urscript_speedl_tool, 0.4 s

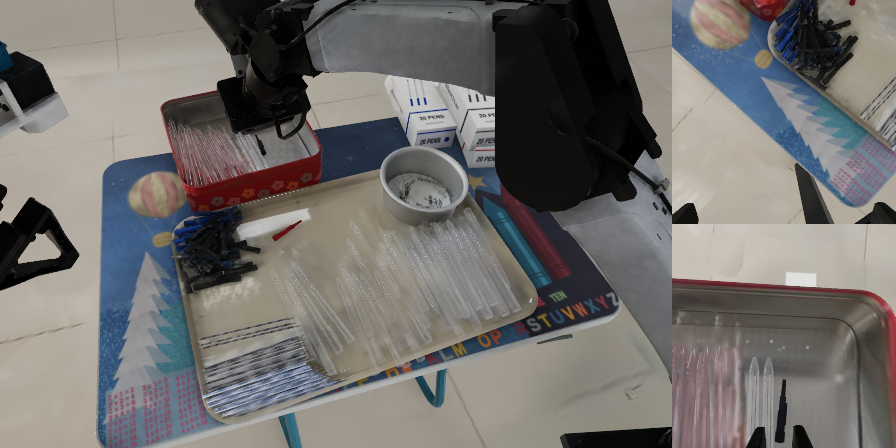R -96 425 534, -25 80 54, 90 -2 44, 16. L -246 315 240, 21 91 35, 85 1 -52, 94. Camera 491, 3 78 63, 100 -4 0

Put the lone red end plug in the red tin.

speedl(in_tool([-0.056, 0.012, -0.096, 0.01, 0.01, 0.00]), a=5) # right
rq_move(211) # right
speedl(in_tool([0.000, 0.000, 0.000, 0.00, 0.00, 0.00]), a=5) # left
rq_move(1) # left
